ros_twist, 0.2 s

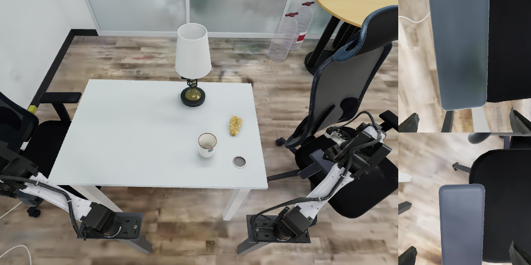R 365 -652 -58, 22 12 -97, 48 -88 0, 92. L 179 774 -80, 2 21 -98, 99 -12 0, 91. Camera -155 3 883, 55 -1 -83, 2 -100 2

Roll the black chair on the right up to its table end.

right_twist: {linear: {x: 0.004, y: 0.032, z: -0.100}, angular: {x: -0.01, y: -0.01, z: 0.00}}
right_gripper: {position: 0.091}
left_twist: {linear: {x: 0.000, y: 0.000, z: 0.000}, angular: {x: 0.00, y: 0.00, z: 0.00}}
left_gripper: {position: 0.092}
